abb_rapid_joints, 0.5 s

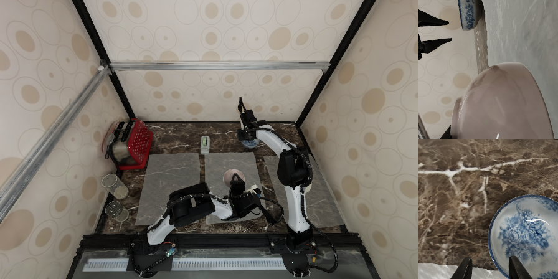R joints 19 128 112 -44 8 10, 531 -143 102, 51 4 -86, 11 -99 2, 32. L joints -73 125 62 21 -67 53, 280 -74 57, 97 -2 -26, -26 4 -97, 58. Camera -124 64 881, 63 -1 -77, -1 -100 0
T_ROB_R: MoveAbsJ [19.3,128.0,112.1,-43.7,7.6,10.0], vmax, fine, tool0;
T_ROB_R: g_MoveTo 32.0;
T_ROB_L: MoveAbsJ [-72.5,124.6,62.1,20.5,-66.5,53.3], vmax, fine, tool0;
T_ROB_L: g_MoveTo 58.1;

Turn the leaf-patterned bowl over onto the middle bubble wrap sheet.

T_ROB_R: MoveAbsJ [19.4,126.0,111.6,-42.5,9.7,9.8], vmax, fine, tool0;
T_ROB_R: g_MoveTo 31.7;
T_ROB_L: MoveAbsJ [-72.3,125.0,61.5,21.4,-67.2,52.3], vmax, fine, tool0;
T_ROB_L: g_MoveTo 23.5;
